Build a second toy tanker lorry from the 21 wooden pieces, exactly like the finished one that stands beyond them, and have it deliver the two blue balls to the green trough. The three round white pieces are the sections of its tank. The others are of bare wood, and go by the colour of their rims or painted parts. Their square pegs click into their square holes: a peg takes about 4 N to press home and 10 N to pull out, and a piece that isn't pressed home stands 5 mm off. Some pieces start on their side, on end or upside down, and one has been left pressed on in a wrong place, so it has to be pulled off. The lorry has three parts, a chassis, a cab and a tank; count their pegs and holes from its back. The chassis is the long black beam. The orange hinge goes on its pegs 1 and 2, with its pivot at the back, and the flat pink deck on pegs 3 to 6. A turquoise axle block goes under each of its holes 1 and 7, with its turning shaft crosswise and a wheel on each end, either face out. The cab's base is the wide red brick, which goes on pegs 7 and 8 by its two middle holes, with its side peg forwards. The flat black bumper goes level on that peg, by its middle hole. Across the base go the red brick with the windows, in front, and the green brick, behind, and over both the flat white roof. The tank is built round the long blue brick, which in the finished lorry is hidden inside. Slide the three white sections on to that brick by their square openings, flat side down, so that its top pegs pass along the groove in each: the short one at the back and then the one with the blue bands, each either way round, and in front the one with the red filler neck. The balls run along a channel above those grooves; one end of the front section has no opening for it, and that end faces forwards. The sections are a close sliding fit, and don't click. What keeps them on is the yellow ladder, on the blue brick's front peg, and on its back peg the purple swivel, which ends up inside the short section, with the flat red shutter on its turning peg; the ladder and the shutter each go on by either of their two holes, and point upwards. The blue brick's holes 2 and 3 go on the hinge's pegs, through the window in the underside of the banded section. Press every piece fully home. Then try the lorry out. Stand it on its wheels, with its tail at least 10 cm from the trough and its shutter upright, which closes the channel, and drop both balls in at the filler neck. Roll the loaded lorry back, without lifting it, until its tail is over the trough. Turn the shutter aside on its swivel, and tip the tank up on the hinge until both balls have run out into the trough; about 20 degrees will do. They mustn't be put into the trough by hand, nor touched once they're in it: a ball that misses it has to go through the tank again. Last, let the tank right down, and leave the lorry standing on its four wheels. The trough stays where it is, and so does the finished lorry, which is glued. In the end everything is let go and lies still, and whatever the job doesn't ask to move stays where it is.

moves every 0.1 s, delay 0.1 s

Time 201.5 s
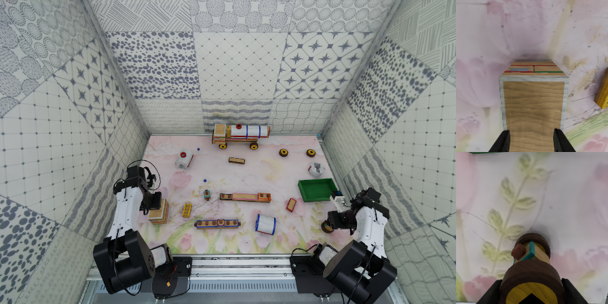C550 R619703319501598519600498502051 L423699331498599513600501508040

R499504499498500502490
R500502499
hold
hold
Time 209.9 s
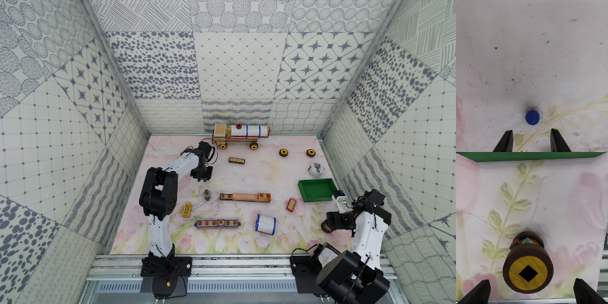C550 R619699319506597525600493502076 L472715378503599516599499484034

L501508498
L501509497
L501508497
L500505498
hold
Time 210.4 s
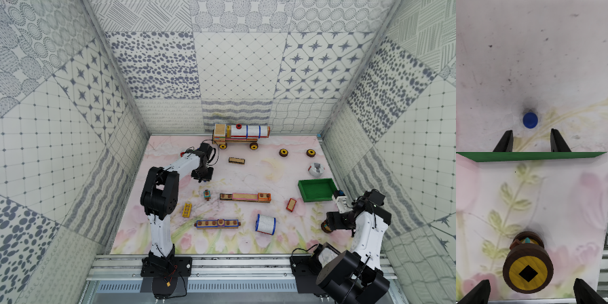C550 R619699319506597525600493502076 L473717377502599515599500484034

hold
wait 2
L499504501
L499507501
L498510501
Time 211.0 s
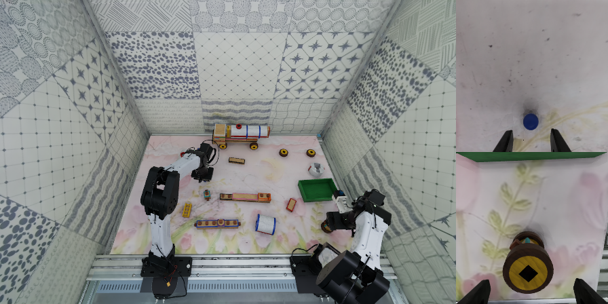C550 R619699319506597525600493502076 L473717377502599515599501484034

L498510501
L498509502
L499509502
L499510501
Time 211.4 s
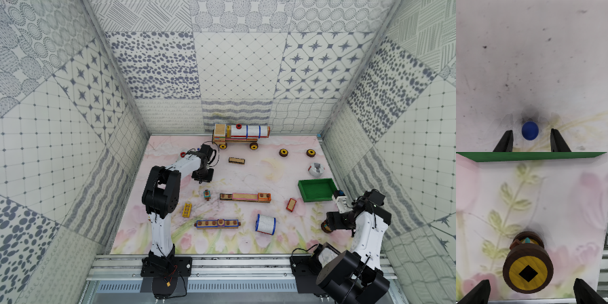C550 R619699319506597525600493502076 L473720377502599515599501484034

L499507501
L499504501
L499501501
hold
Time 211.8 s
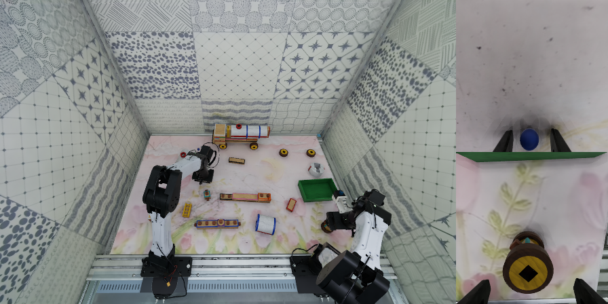C550 R619699319506597525600493502076 L473722377502599515599501484034

hold
hold
L499501500500501500465
L499501500500501500465
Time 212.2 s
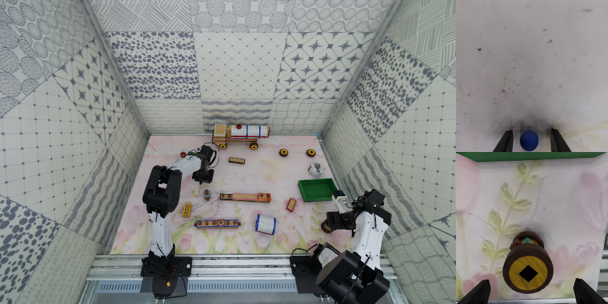C550 R619699319506597525600493502076 L473722378502599515599501484024

L499500500500501499486
L499500500500501499486
L499500500500501499486
hold
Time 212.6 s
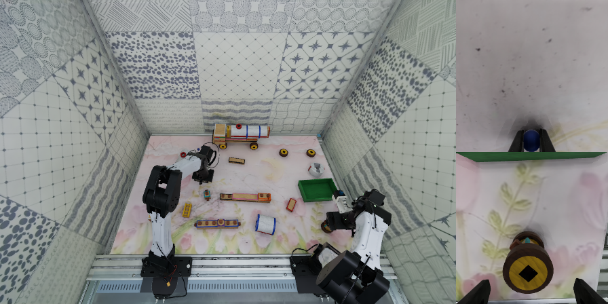C550 R619699319506597525600493502076 L473722377502599515599500483014

hold
hold
hold
hold
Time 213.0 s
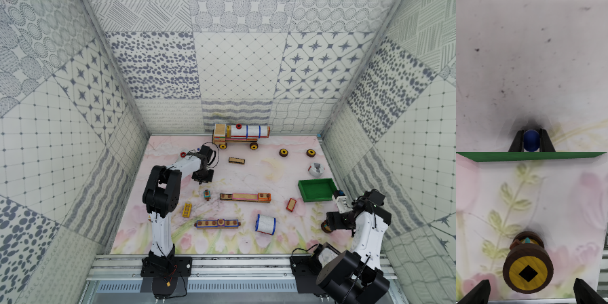C550 R619699319506597525600493502076 L473722377503599515599500483014

hold
hold
L500490500503500500490
L500481500505500499490
L491468499504500499490
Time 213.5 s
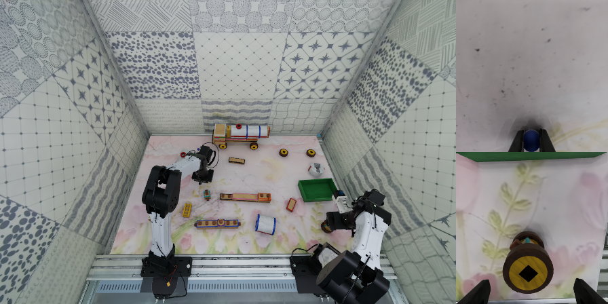C550 R619699319506597525600493502076 L473722377503599516599499483014

L481455500503500500490
L470453500503500500490
L464457500
L463464498
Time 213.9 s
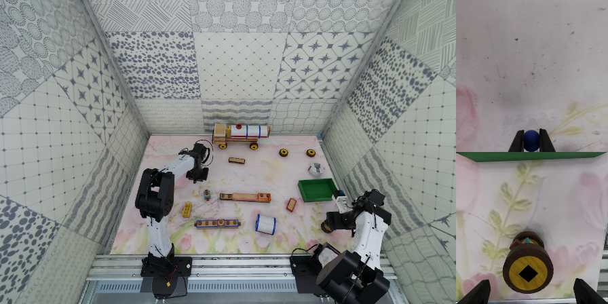C550 R619699319506597525600493502076 L465715377502599517599500485014

L475473497501503499490
L476479496500504499490
L473482495500504499490
L467482494500504499490
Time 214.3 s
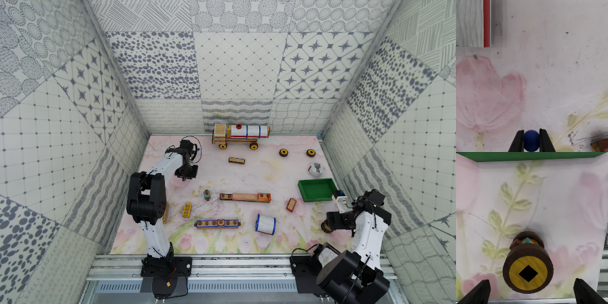C550 R619699319506597525600493502076 L452710376501599516599501486014

L473482496501503499490
L474485495501504499490
L473489494501505498490
L468491494501505498490
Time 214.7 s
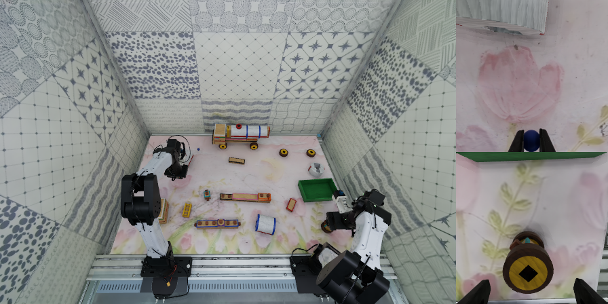C550 R619699319506597525600493502076 L441709375501599516599501486014

L474490495501503499490
L476492497502504499490
L475496497502505499490
L471499497501505498490
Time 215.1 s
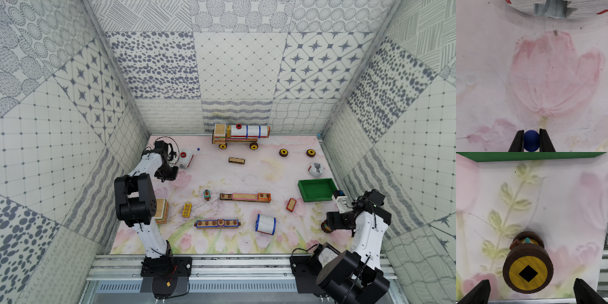C550 R619699319506597525600493502076 L429710373501599514599501486014

L474498500502503499490
L483504503502504499490
L492510505502505498490
L495515504501504498490
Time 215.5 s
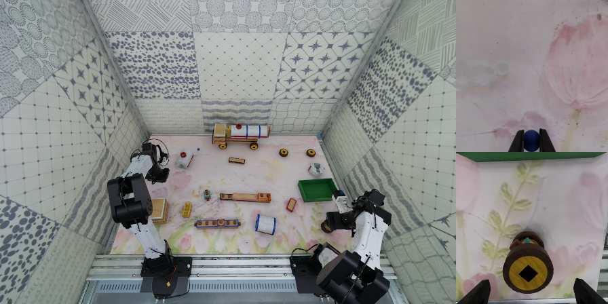C550 R619699319506597525600493502076 L419711371500599515599502486014

L494515503500503498490
L496511505501503498490
L499508506501503498490
L503507506501502498490
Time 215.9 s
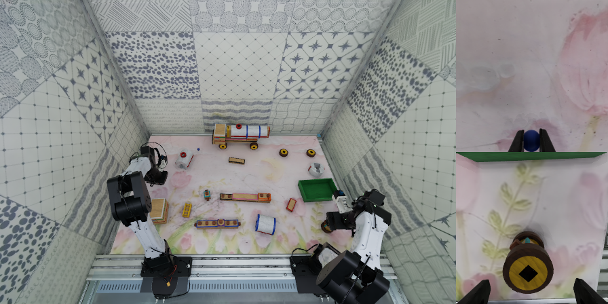C550 R619699319506597525600493502076 L416716371501599514599502484014

L504508505
L504508504
L504508504
L504507504
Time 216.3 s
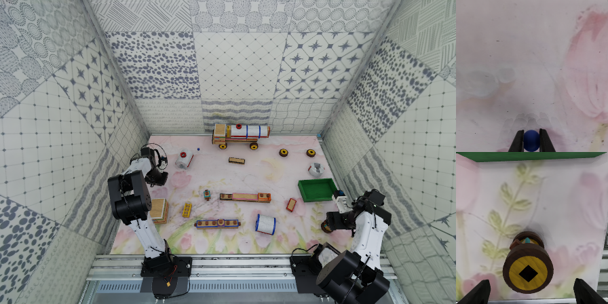C550 R619699319506597525600493502076 L416719371501599514599502484014

L504504504
L504502504
L504500504
L504500504
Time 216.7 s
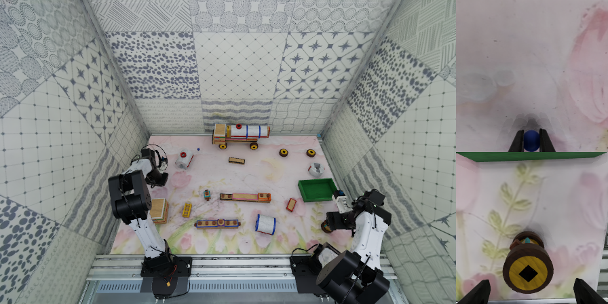C550 R619699319506597525600493502076 L416721371501599514599502484014

L505500503
L505500503
L505499503
L503498503
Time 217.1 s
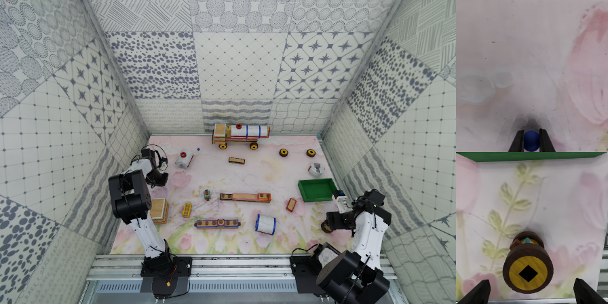C550 R619699319506597525600493502076 L416721371502599514599500483014

L502497503
L502497503
L501497502
L500498501
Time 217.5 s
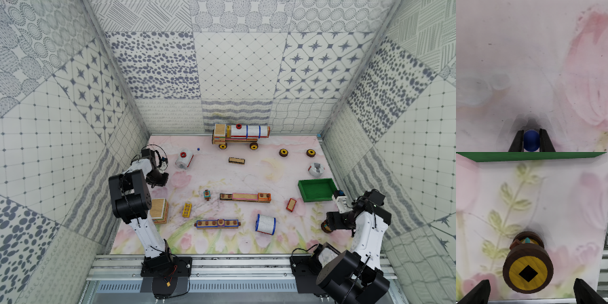C550 R619699319506597525600493502076 L416721371503599514599500483014

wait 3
L500502501
L500505501
L500506501
L500506501
L500504501
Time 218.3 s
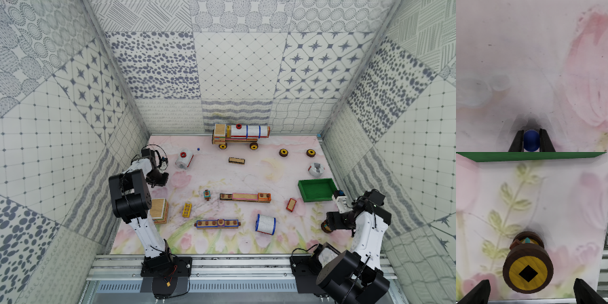C550 R619699319506597525600493502076 L416721371503599514599499483014

L500503501
L500503500
L500503500
L500503500
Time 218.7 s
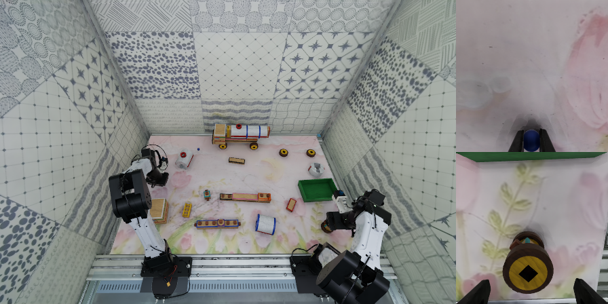C550 R619699319506597525600493502076 L416722372503599515599500483014

L500503499
L501503498
L501503497
L501502497
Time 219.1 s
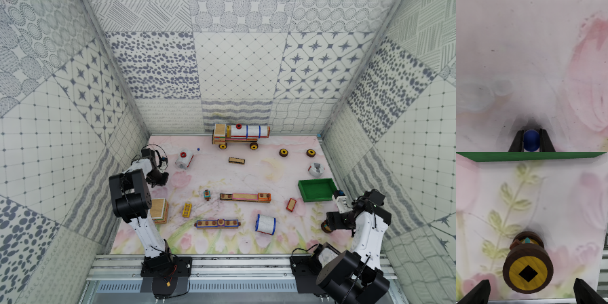C550 R619699319506597525600493502076 L416722372503599515599500483014

L500502498
L500501498
L500501498
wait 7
L500501499500500500526
L500501499500500500526
L500501499500500500521
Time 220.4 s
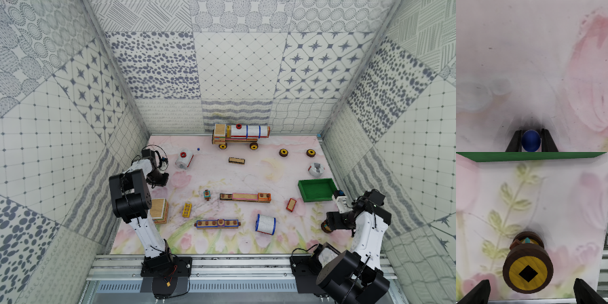C550 R619699319506597525600493502076 L416722372503599515599500483028

hold
L499499501
L499499501
L499499501
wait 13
L499490500502499501500
L499481499505499501500
L507466491505500502500
L515453485505500501500
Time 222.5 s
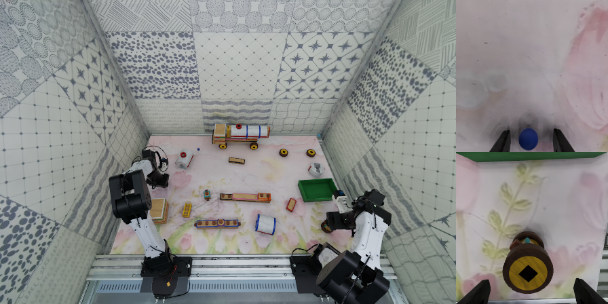C550 R619699319506597525600493502076 L417721370502599516599501483039

L523452480505501501510
L529461474502501499510
L522479477499500498505
L521489481498506495500
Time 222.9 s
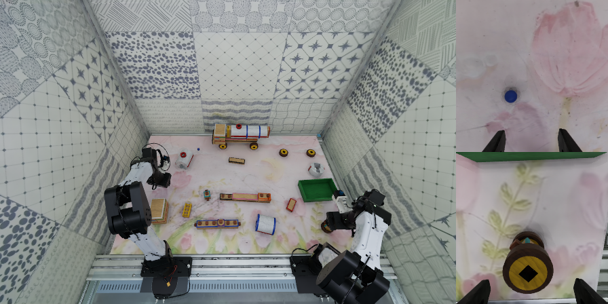C550 R619699319506597525600493502076 L423709366501598521598503480048

L523492486500513492500
L530491486501519489500
L534487487504523487500
L536485487505525487500
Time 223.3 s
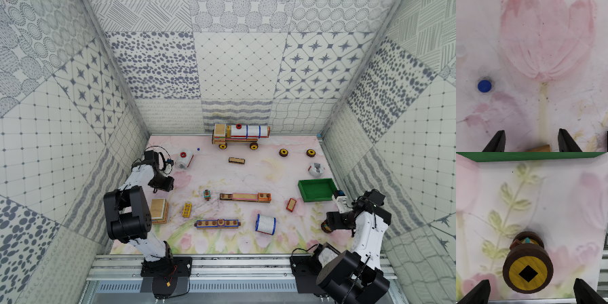C550 R619699319506597525600493502076 L430709360510598519595496468048

L537486485506526486500
L537486484506527485500
L537486483507527485500
L537486481507527484500
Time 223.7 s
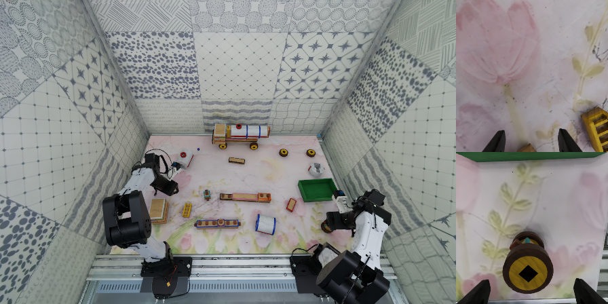C550 R619699319506597525600493502076 L438708356526595518584488446048

L538485480508526484500
L537484479509526483500
L536484478510526483500
L535484477510525482500
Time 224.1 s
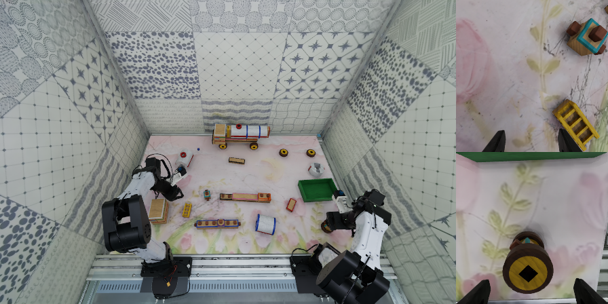C550 R619699319506597525600493502076 L446707351541590516567483428048

L533484476511524482500
L532483475511524481500
L531482474512523481500
L530482473513523480500
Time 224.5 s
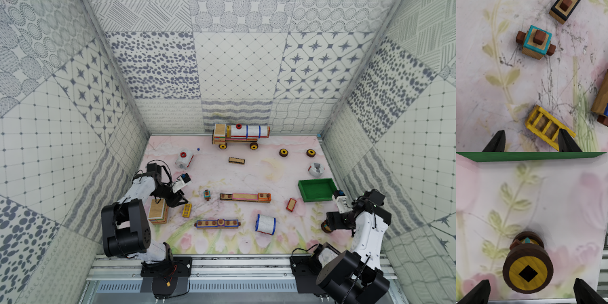C550 R619699319506597525600493502076 L454706344556582512546482413048

L528482472513522480500
L526482472514521479500
L525482473514520479500
L523482472515519478500
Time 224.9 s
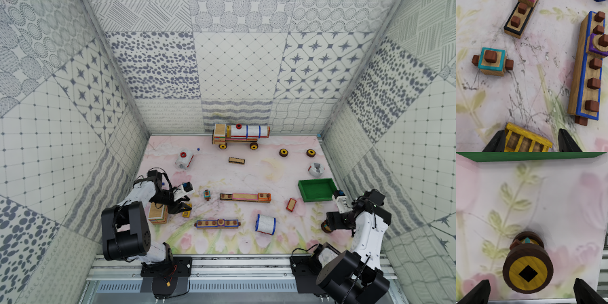C550 R619699319506597525600493502076 L460706337568573508526486405048

L521481473515518477500
L523483472513515479500
L527485471510513481500
L531490473506508485500
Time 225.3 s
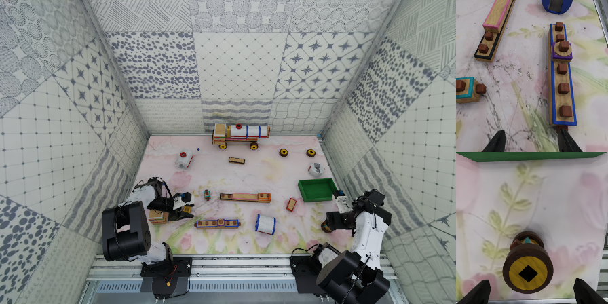C550 R619699319506597525600493502076 L466706327580560502506496400048

L531491479504504489500
L527491486504500492500
L522492494502498493500
L518492497500497493500
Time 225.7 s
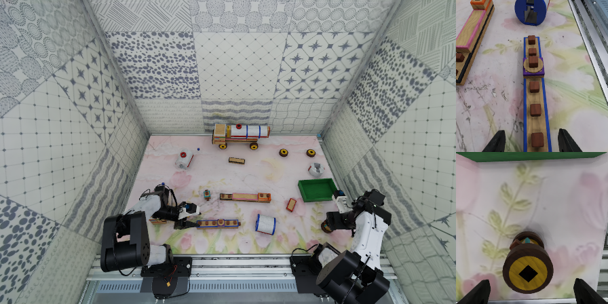C550 R619699319506597525600493502076 L474707320583556500499501400048

L515494500498497493500
L513495501498497494500
L512495502498497494500
L511495501499497494500
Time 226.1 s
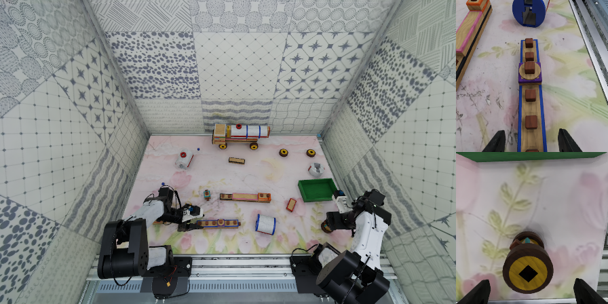C550 R619699319506597525600493502076 L477709319583556501500501400048

L510495501499498494500
L510494501499498494500
L509492501499499494500
L507491501499499494500
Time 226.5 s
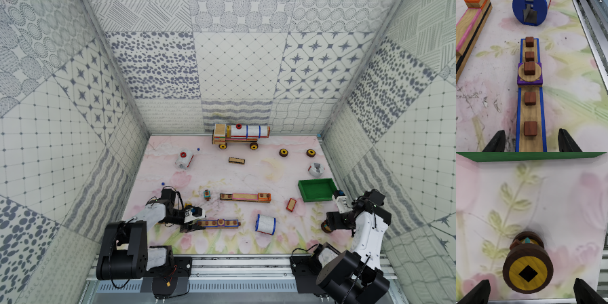C550 R619699319506597525600493502076 L479711319583556502501501400048

L506489501499499494500
L505489500499499494500
L506489499499500494500
L506489498498500494500
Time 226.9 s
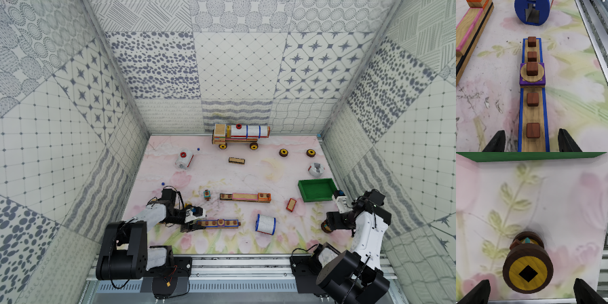C550 R619699319506597525600493502076 L479711320583556503502502400048

L505490498498500495500
L503493499499500496500
L501495499
L500497500
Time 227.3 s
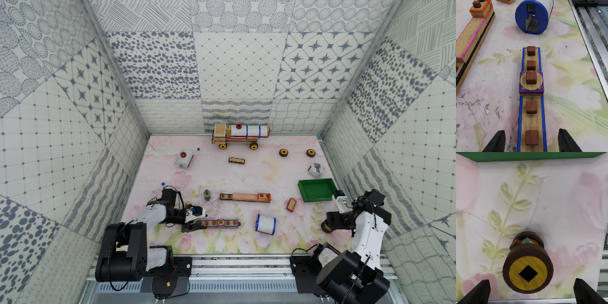C550 R619699319506597525600493502076 L480708319586552502502501400048

hold
hold
L499500502
L500500503
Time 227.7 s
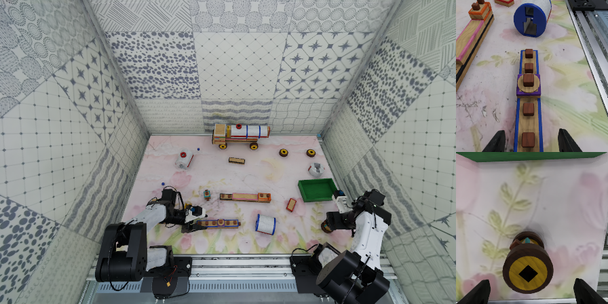C550 R619699319506597525600493502076 L481708319586551501502499400048

L500500503
L500500502
L499500502
hold
hold
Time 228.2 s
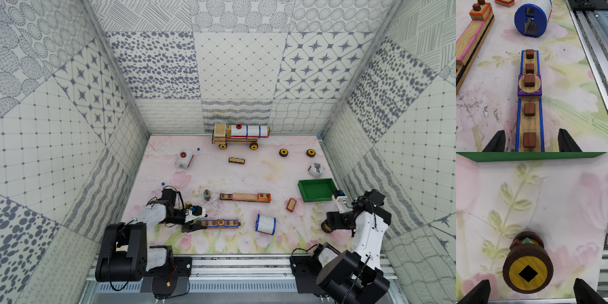C550 R619699319506597525600493502076 L481708319586551502502500400048

hold
hold
L503507501
L506513502
L509518501
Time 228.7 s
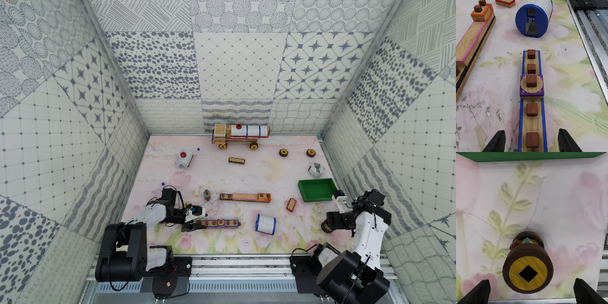C550 R619699319506597525600493502076 L481708320586551503502502400048

L509522497497498501500
L508520498497498501500
L506517500498497501500
L504515501498497501500
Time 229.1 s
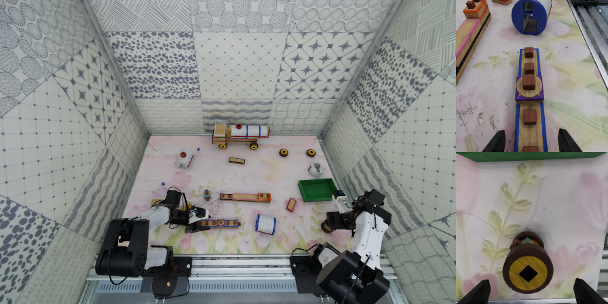C550 R619699319506597525600493502076 L484712319586550502501502400048

L503514500498498502500
L503514499497498502500
L503515498497498502500
L502515497497498502500
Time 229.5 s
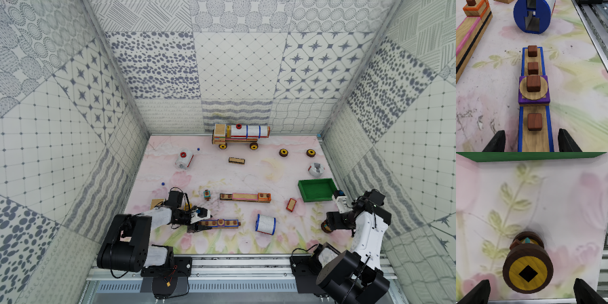C550 R619699319506597525600493502076 L486715320587550502501502400048

L501512497497498502500
L500509497498498502500
L499508497498499502500
L498508495497499502500
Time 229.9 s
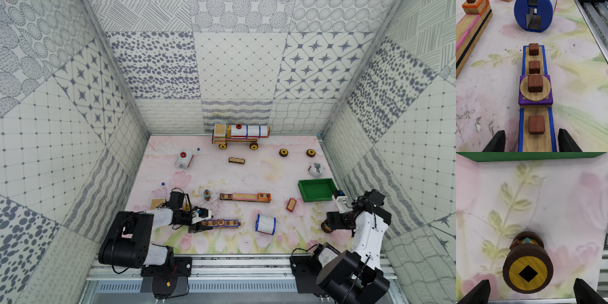C550 R619699319506597525600493502076 L486716321587550503502503400048

L498508495497499502500
L498507495497499502500
L499507496497499502500
L499505497
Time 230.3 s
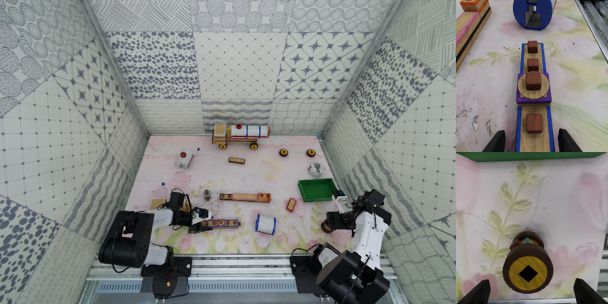C550 R619699319506597525600493502076 L486717320586550503502502400048

L499503499
hold
hold
hold
